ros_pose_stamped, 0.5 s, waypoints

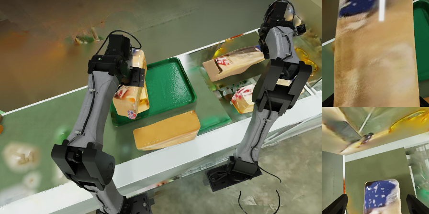R 439 -601 145, 25 -62 -74, -91 12 -40, 91. L 441 48 208, 46 -8 -88, -36 -93 -10, 84. Camera 3 2 770, 44 -5 -90, -30 -95 -9
right_pose: {position: {x: 0.4388, y: -0.6008, z: 0.1446}, orientation: {x: 0.568, y: -0.741, z: 0.345, w: 0.094}}
right_gripper: {position: 0.0908}
left_pose: {position: {x: 0.4413, y: 0.0477, z: 0.2084}, orientation: {x: -0.952, y: 0.188, z: -0.243, w: 0.003}}
left_gripper: {position: 0.0839}

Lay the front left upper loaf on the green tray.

right_pose: {position: {x: 0.4388, y: -0.6008, z: 0.1447}, orientation: {x: 0.569, y: -0.741, z: 0.344, w: 0.094}}
right_gripper: {position: 0.0920}
left_pose: {position: {x: 0.4982, y: 0.0653, z: 0.2277}, orientation: {x: -0.936, y: 0.022, z: -0.351, w: 0.027}}
left_gripper: {position: 0.0428}
